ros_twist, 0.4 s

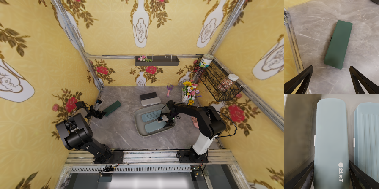R 257 -122 23, -19 50 -85, 94 34 -1, 75. L 352 446 78, 58 -26 -77, -46 -89 -4, 89. Camera -59 61 800, 65 0 -76, 0 -100 -1

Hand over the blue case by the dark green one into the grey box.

right_twist: {linear: {x: 0.000, y: 0.000, z: 0.000}, angular: {x: 0.00, y: 0.00, z: 0.00}}
right_gripper: {position: 0.090}
left_twist: {linear: {x: 0.021, y: -0.020, z: -0.033}, angular: {x: 0.07, y: 0.10, z: -0.20}}
left_gripper: {position: 0.090}
